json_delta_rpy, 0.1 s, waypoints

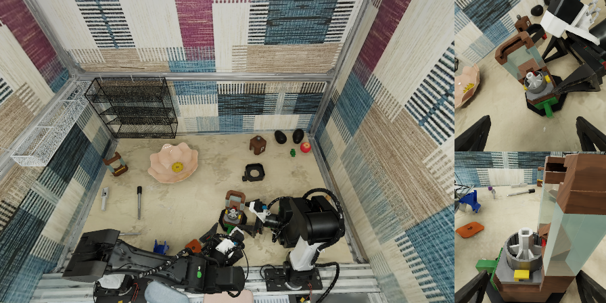R 221 -136 63, 31 93 -18, 95 -31 0, 92. L 121 -65 139, 87 -29 -40, -46 -75 -46, 90. Camera -132 -73 893, 64 -1 -77, -3 -100 -1

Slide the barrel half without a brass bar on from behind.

{"right": {"position": {"x": 6.1, "y": 7.7, "z": 0.2}, "rotation": {"roll": 0.5, "pitch": -0.2, "yaw": -0.1}}, "left": {"position": {"x": -0.3, "y": 0.1, "z": -0.8}, "rotation": {"roll": -0.6, "pitch": 0.7, "yaw": 0.3}, "grip": 0.97}}
